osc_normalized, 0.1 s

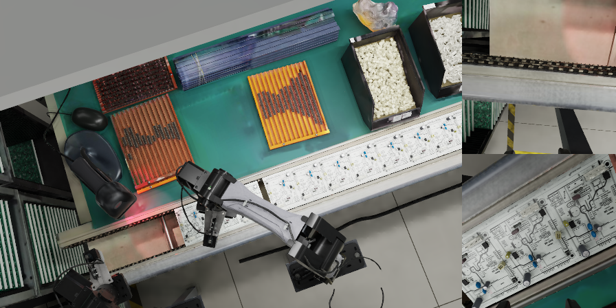R 243 1 105, -11 7 -99, 50 87 1, 39. L 142 320 104, 17 2 -99, 9 -100 0, 30. Camera 149 -5 1337, 18 -6 -98, -33 -94 0

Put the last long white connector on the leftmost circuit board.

[0.000, 0.000, 0.000, 0.000, 0.000, 0.000, 0.12, 0.000, 0.000, 0.000, 0.000, 0.000, 0.000, 0.35]
